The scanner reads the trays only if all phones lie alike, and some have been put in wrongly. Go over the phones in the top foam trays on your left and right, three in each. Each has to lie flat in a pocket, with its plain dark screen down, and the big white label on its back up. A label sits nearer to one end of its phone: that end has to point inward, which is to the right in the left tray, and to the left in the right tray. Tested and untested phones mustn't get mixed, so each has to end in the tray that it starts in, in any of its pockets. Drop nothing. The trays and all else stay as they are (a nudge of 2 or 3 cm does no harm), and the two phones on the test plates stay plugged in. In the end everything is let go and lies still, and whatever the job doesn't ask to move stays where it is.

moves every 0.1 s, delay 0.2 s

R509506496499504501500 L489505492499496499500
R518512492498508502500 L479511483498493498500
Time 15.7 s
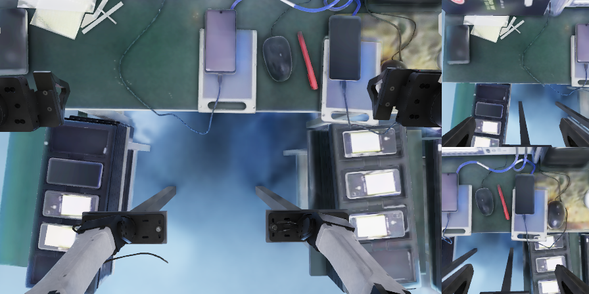C588 R571603278503589546600497500092 L433602277502589546600498499092

R526517490497511503500 L470516478497490497500
R527515490499511503500 L469513476499490497500
R524512490501510503500 L471510478501492497500
R523511490501509502500 L472510480502493497500
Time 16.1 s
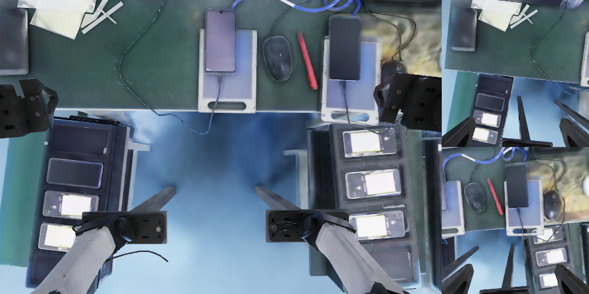C588 R580610274506592539599499487092 L422609271498592539599496514092

R522510490502509502500 L473511480502493497500
R522510490502509502500 L474512480501494498500
R521512489502509502500 L475512479501494498500
R521512488501508502500 L475512478502494498500
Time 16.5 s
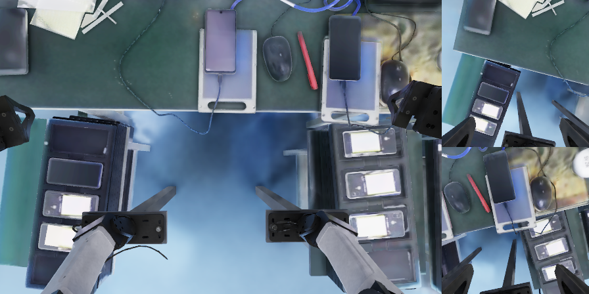C588 R587615270508593535597501475092 L412614264496593536596494526092

R520513488501508502500 L476512477502493498500
R520513488502508502500 L478513476501493498500
R519514487501509502500 L480514476501494498500
R518515487501509502500 L480515474501494498500
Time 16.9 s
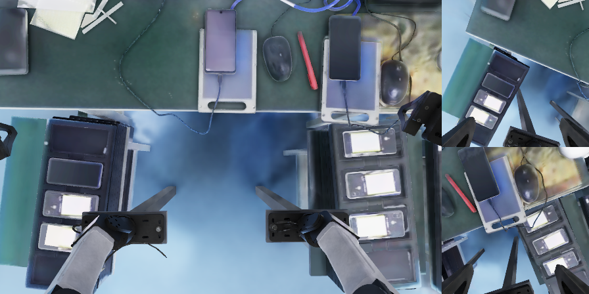C588 R595622265509595531593503463092 L401619256495594533592492539092

R518514487501509502500 L481517473501493498500
R517516486501509502500 L482517473501493498500
R517517486501509502500 L484519473500493498500
R516519486500509502500 L485519472500493498500
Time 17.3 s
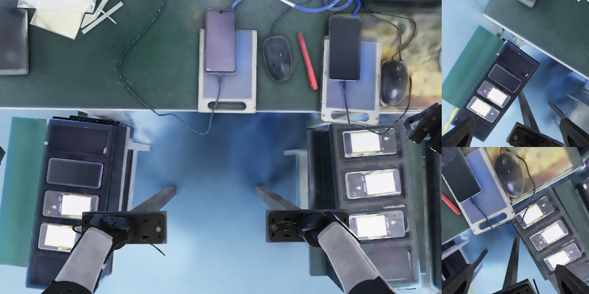C588 R603629259510596527586505450092 L393626244493595529585491552092

R516519486500509502500 L486521472500493497500
R516520485500510502500 L486523471500493497500
R516522485499510502500 L488525470499493497500
R515524485499511503500 L490526470499492497500
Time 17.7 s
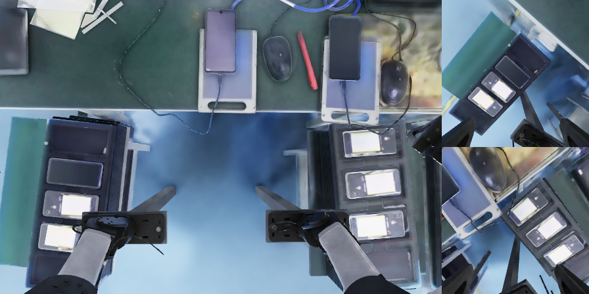C588 R608636253511596524580506440092 L387633233492596526578490562092

R515525485498511503500 L492526470499492497500
R515527484498512503500 L492526469498492497500
R514528483497513503500 L493528468498492497500
R514528483497513503500 L495530467497492497500
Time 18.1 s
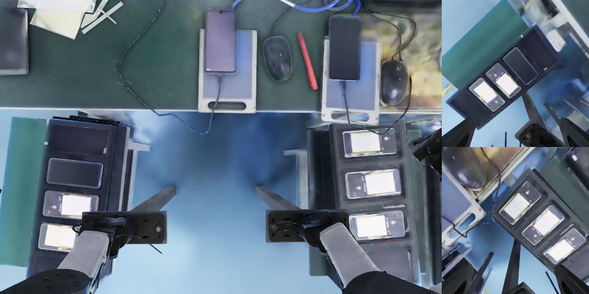C588 R611643249511597521574506433092 L385640224492597524570489570092

R513529483497513503500 L497531466497491497500
R513529483497514503500 L498531466496491497500
R512530482496514502500 L500532467496491497500
R512531483496514502500 L501533468496491497500
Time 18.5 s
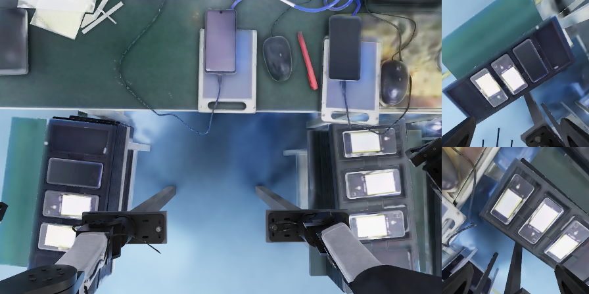C588 R614652243509598518565508424092 L383649214493598521560488579092

R511532483495514502500 L503535469496491497500
R511532483495514502500 L503536470496491497500
R510532484495514502500 L504537472495491497500
R510532484495515502500 L504538473495491498500
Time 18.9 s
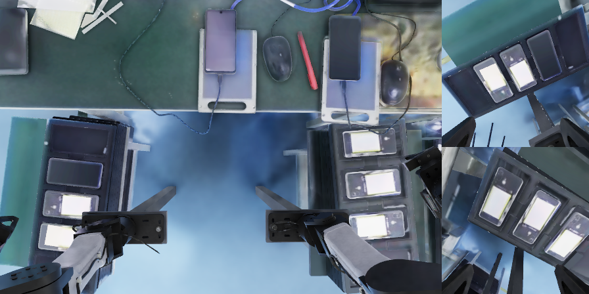C588 R617662239507599513555507417092 L384660204494598517550488586092

R509533485495515502500 L504539475495490498500
R508534486495515502500 L503540476495489498500
R507535487495515502500 L502541478495488497500
R507535488495515502500 L501542479496487497500
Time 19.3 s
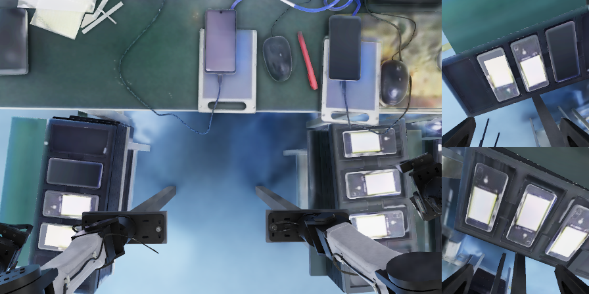C588 R619672235505599509544505410092 L385672196495599512541491591092

R507535489495516502500 L500543481495487498500
R506535489495516502500 L499543482495486498500
R505533490495515502500 L499541486495487498500
R503529491496513501500 L498536488495488499500
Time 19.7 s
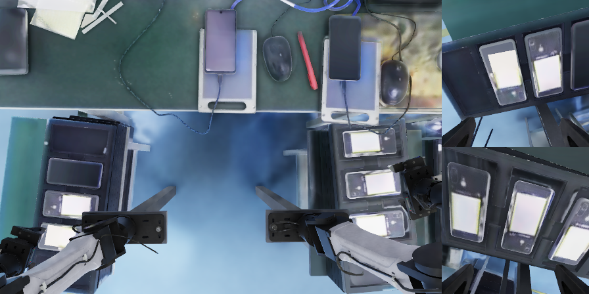C588 R620683233503600505532504405092 L386686192498600509530492595092

R502524493496512501500 L499530490496489499500
R501516493496509501500 L500519492497492499500
R500514493496508501500 L501516494497492499500
R499513493496507502500 L503515496498493498500
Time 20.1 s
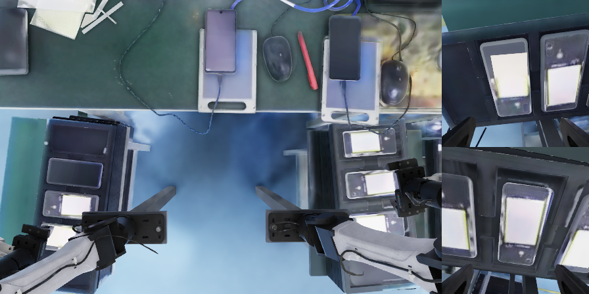C588 R622691232502600503522502403092 L384696189498600506521495598092

R497513493496507502500 L506516497498493497500
R496513493496506503500 L508516498499494496500
R496511493496506502500 L508514499499495497500
R495511493496505503500 L508513499499496497500
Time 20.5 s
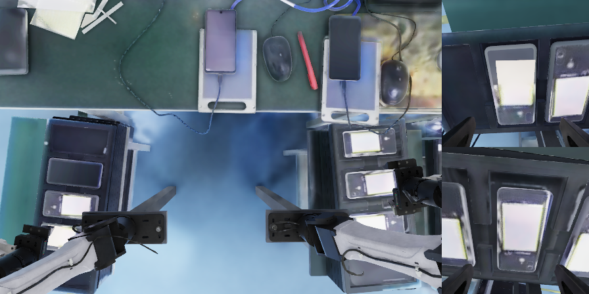C588 R622694232503600502518501402092 L383699188497600504516496599092

R495511493496505503500 L508513499499496496500
R494511493496505503500 L508513499499496496500
R494508493496504503500 L508510500499497496500
R495506494497503502500 L507506500499497497500
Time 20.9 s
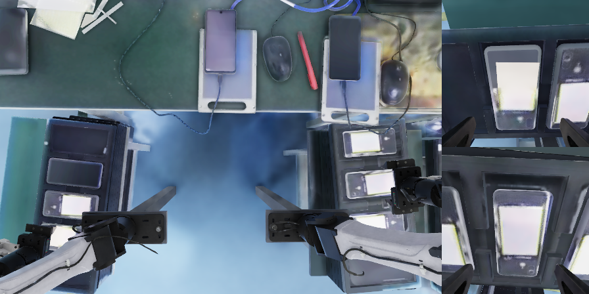C588 R623697232502600501514501401092 L383703188498600504513497599092

R495504494497502502500 L507504500499498497500
R494504494497502503500 L509503500499498497500
R493504493496502503500 L510503500500499496500
R492504493496502503500 L510503500500499496500
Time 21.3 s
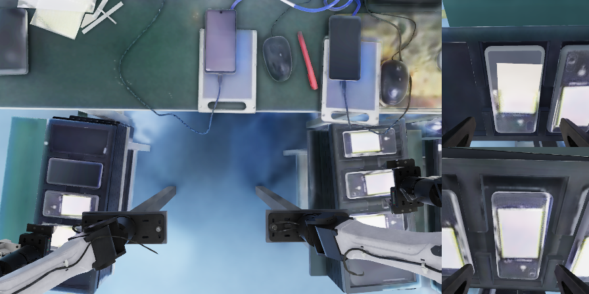C588 R623697232503600501514501401092 L383703188497600503512498599092

R493503494497502503500 L509503501500499496500
R493502495498501503500 L508503502500499496500
R494502496498500503500 L508502501500499497500
R494501497 L506501501
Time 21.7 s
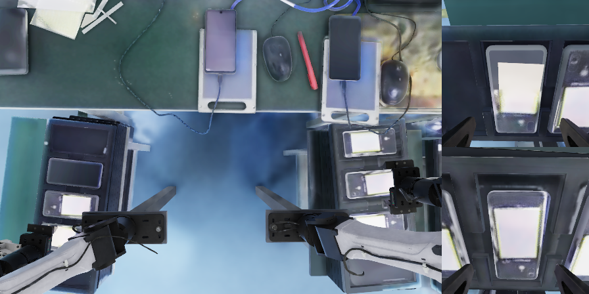C588 R623698231503600499512499401092 L384704187498600502511498599092

R495500497 L505500501
R496500498 L502499501
R497500499 L502500501
hold
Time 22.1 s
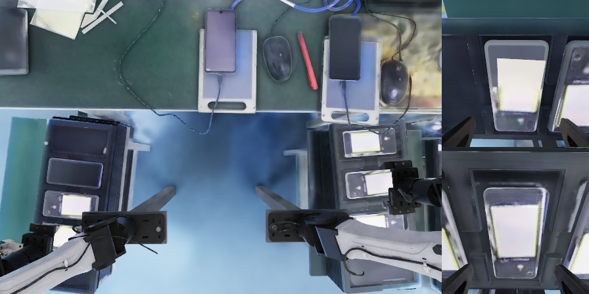C588 R622698231501600498512498401092 L385704188499600502510498599092

hold
hold
hold
hold
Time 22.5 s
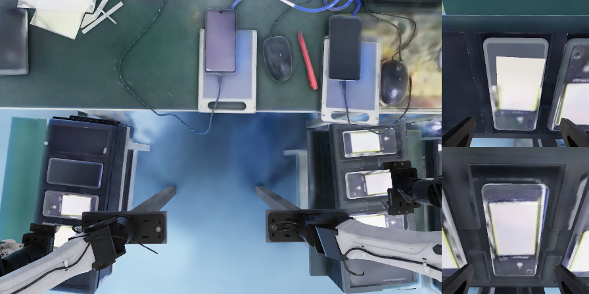C588 R621698231500600498512498401092 L385704188500600502510498599092

hold
R501509500 L500510499
R501516500 L500518498500501500500
R502520500 L499523498
R507518502502500496500 L494521496499502503500
R511514503502500494500 L489516494499502506500
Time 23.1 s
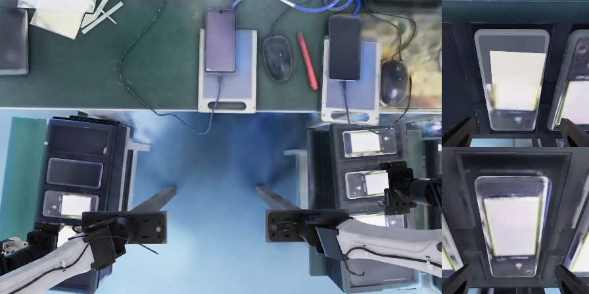C588 R619702230495600496512497401092 L389709189505600504510496599092

R513509504503500494500 L487510494498502507500
R512508504503500494500 L487509494498502507500
R511508504502500494500 L488509495498502506500
R510510504502500495500 L490510495499502505500
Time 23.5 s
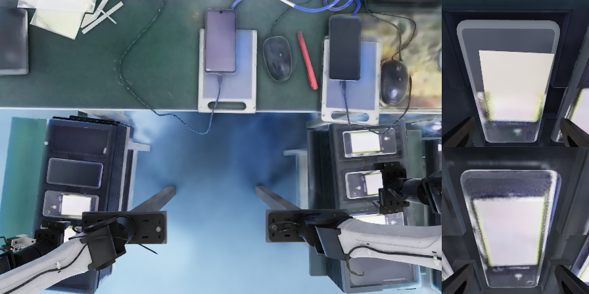C588 R619706230496600496512497401092 L388713188504600503510496599092

R509511503502500495500 L491510496499502504500
R510510503502500495500 L490510495499502505500
R510507504502500495500 L488508495499502505500
R510504504502500495500 L488505495499502506500
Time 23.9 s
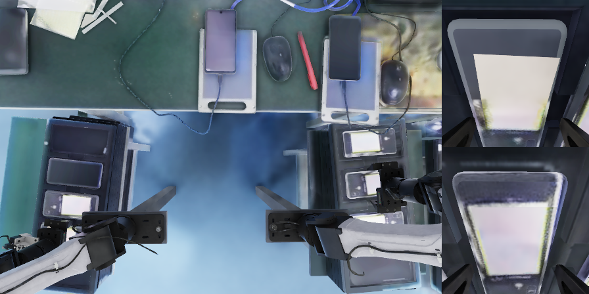C588 R619709230496600497512497401092 L389716188505600503510497599092

R510502504502500495500 L487502495499502506500
R510501503502500495500 L487501495499502506500
R509501503502500496500 L488500496499502505500
R508501503502500496500 L488500496499502505500
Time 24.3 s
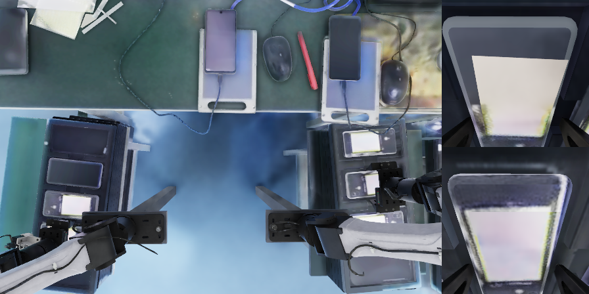C588 R620710230498600497512497401092 L389717188504600503510497599092

R507501502501500497500 L490500497499502504500
R505501501 L492500497500501503500
R503500501 L494500498
L496500499
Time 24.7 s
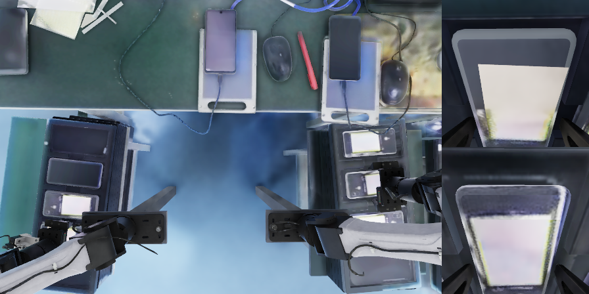C588 R621710230500600498512498401092 L387717187502600502512498599092

L496500501
L497500501
L498500501
L499500502
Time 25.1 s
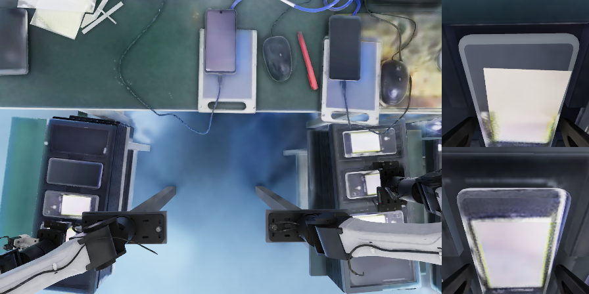C588 R621710230500600498512498401092 L386717187501600502512498599092

L499500502
hold
hold
hold
hold
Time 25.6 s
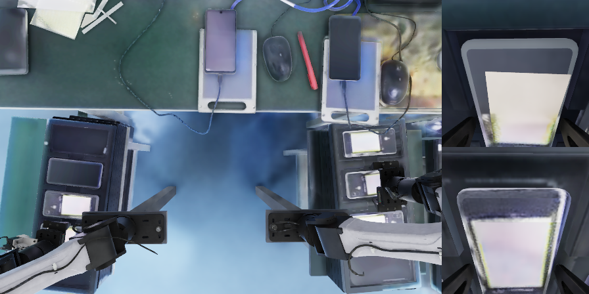C588 R621710230500600498512498401092 L386717187500600502512498599092

hold
R500500500500500500474 L501500500500500500474
R500500500500500500474 L501500500500500500474
R500500500500500500485 L501500500500500500487
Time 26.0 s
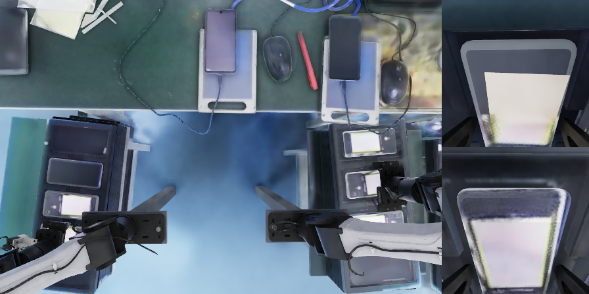C588 R621710230500600498512498401080 L386717187500600502512498599080

R500500500500500500487 L501500500500500500488
R500500500500500500487 L501500500500500500488
R500500500500500500487 L501500500500500500488
R500492500 L501493500
R500485500 L501485500
R500480500 L501480501
R500475500 L501475501
R502476500 L502478500
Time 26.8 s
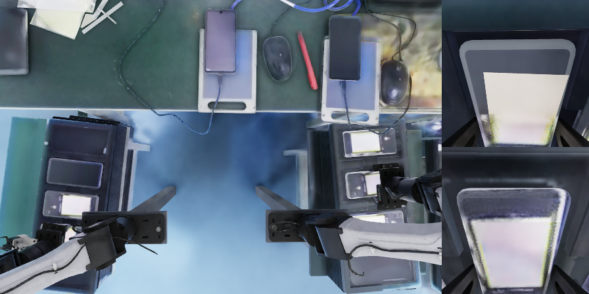C588 R621709230499600498512498401080 L385715187500600502512498599079

R503481499 L505483500
R502486499501478499490 L507489502500478498490
R502488500501455499490 L507491502501455498490
R503489501501436499490 L505491501500436499490
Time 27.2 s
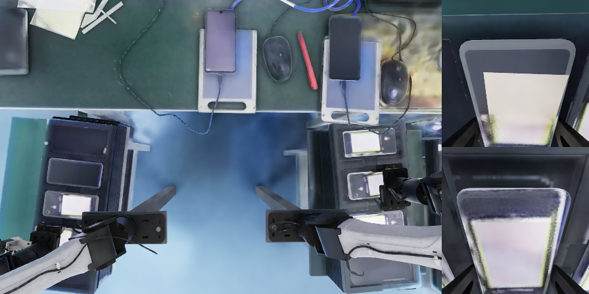C588 R621706230499600498514498401080 L385713187499600502509498600079

R503489502501426499490 L505491501500426499490
R503489502501421499490 L505491501500421499490
R503489502501418499490 L505491501500419499490
R503489502502417499490 L505491501500417499490
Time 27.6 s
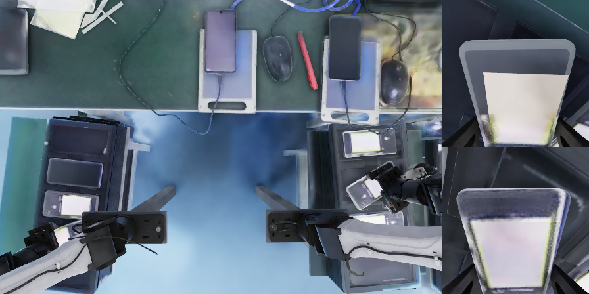C588 R620706229500600498569499428080 L385713186499600501449498586079

R503489502502416499490 L505490501500417499490
R503492503502439499490 L505494501500439499490
R503495503502461499490 L505497500500461499490
R503498503501480499490 L505500500500479499490
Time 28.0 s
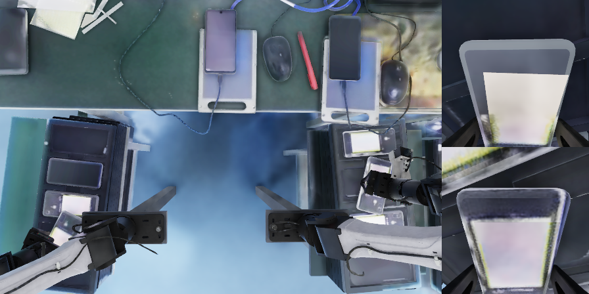C588 R620706228500600500600500498080 L385713186499600500403499526079

R503501503501489499490 L505502500499489499490
R503503503501493499490 L505505501499494500490
R503503503502496499490 L505505500499496499490
R503502503502497499490 L506504500499497499490
